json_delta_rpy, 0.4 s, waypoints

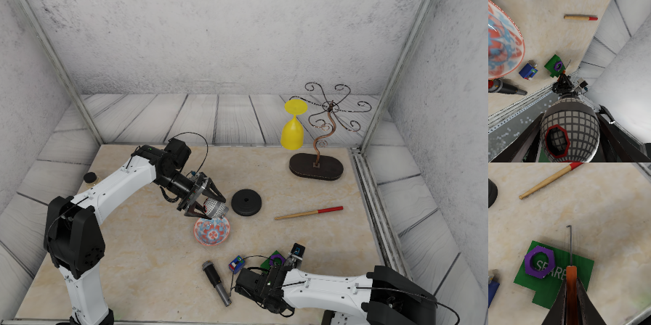R 159 -202 58, 55 -30 -78, -46 -89 1, 13. L 295 15 216, -28 -80 -52, 33 -59 73, 64. Camera -131 -80 895, 66 2 -75, 2 -100 -1

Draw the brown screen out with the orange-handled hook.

{"right": {"position": {"x": 29.6, "y": 14.4, "z": 59.3}, "rotation": {"roll": -6.3, "pitch": -4.9, "yaw": 8.8}, "grip": 0.00}, "left": {"position": {"x": -2.3, "y": 5.5, "z": 4.0}, "rotation": {"roll": -9.2, "pitch": -18.3, "yaw": 0.1}, "grip": 0.56}}
